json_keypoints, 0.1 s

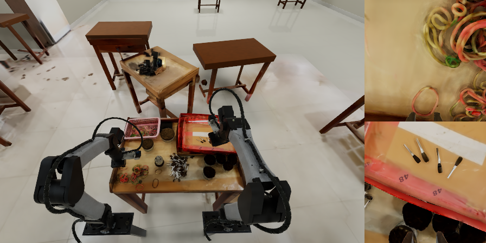R 321 -237 186, 34 12 -93, 31 -95 -1, 22. L 270 256 42, -1 -1 -100, -98 -21 1, 18. Camera -81 -69 816, 65 -1 -76, -1 -100 0
{"right": {"points": [280.2, -251.0, 297.8, 314.1, -217.1, 185.8, 327.0, -257.0, 185.5]}, "left": {"points": [270.4, 258.0, 161.5, 251.2, 252.3, 41.7, 288.4, 260.5, 41.4]}}

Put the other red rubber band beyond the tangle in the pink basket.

{"right": {"points": [280.0, -251.0, 297.7, 313.8, -217.0, 185.7, 326.8, -257.1, 185.4]}, "left": {"points": [261.4, 262.6, 164.3, 242.4, 259.0, 44.3, 280.8, 264.0, 44.3]}}
